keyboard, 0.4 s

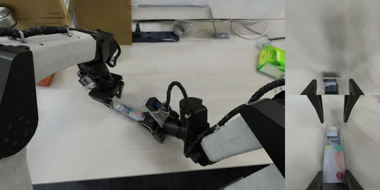R 32 526 229, -78 46 43, 49 1 87, 31. L -72 515 288, 23 97 -11, 46 -1 89, 46. Camera 543, 5 85 52, 100 -5 0

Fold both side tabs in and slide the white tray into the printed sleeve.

R> x3 L> a1 f2 x1
